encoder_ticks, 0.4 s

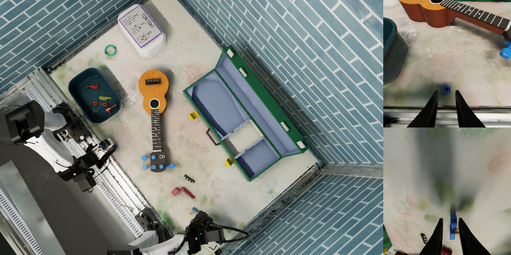R joints -32 71 32 -38 -10 45, 199 -392 30, 28 3 -96, -93 -26 -28, 27. L joints -101 93 43 -52 -44 -107, 77 91 47, 72 0 -69, 0 -100 0, 31. Camera 307 -181 1269, 8 10 -99, 77 -64 0
1690,2851,2413,1620,1935,2555,27,894,3105,2532,1462,1542,835,31

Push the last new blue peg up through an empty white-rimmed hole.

1691,2850,2392,1634,1931,2554,26,894,3105,2532,1462,1542,835,31
